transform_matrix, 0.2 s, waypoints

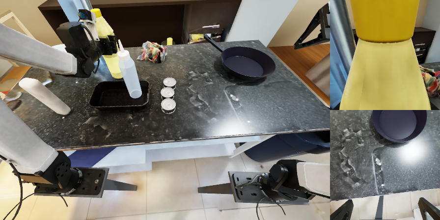R 279 -356 305, 47 1 -88, 0 -100 -1, 95. L 537 284 195, 99 -5 -10, -5 -100 0, 80. Camera -21 2 459, 56 3 -83, 3 -100 -1
right matrix: 0.884 0.004 0.467 0.279 -0.001 -1.000 0.011 -0.356 0.467 -0.010 -0.884 0.305; gripper: 0.095
left matrix: 0.097 -0.052 0.994 0.537 -0.008 -0.999 -0.051 0.284 0.995 -0.003 -0.097 0.195; gripper: 0.080

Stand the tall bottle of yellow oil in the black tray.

left matrix: 0.116 -0.052 0.992 0.533 -0.008 -0.999 -0.051 0.284 0.993 -0.002 -0.116 0.229; gripper: 0.039
